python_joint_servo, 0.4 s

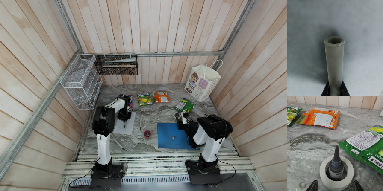R joints 12 109 9 82 1 -1, 347 -234 51, 93 18 -32, 20 -98 1, 47. L joints -14 122 86 -59 1 -5, 361 212 16, -10 1 -100, -16 -99 0, 13. Camera -117 61 905, 64 -1 -76, -3 -100 -2
right.servo_j([0.208, 1.898, 0.164, 1.424, 0.010, -0.012])
right.gripper.move(0.047)
left.servo_j([-0.251, 2.128, 1.507, -1.037, 0.014, -0.084])
left.gripper.move(0.013)

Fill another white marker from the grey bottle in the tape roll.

right.servo_j([-0.086, 1.809, 0.195, 1.237, -0.526, -0.210])
right.gripper.move(0.049)
left.servo_j([-0.251, 2.126, 1.514, -1.055, 0.016, -0.084])
left.gripper.move(0.024)
